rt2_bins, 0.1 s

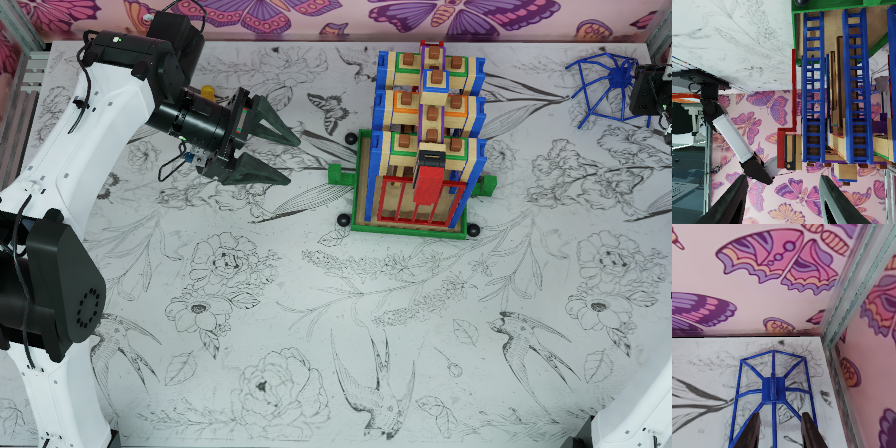R 580 -481 130, 86 -4 -50, -4 -100 2, 29. L 375 67 219, -17 -85 -49, 98 -20 1, 54. Camera 3 2 866, 40 0 -92, 0 -100 0

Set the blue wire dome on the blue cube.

0 127 127 129 128 128 127 178 128 128 128 128 128 128 104
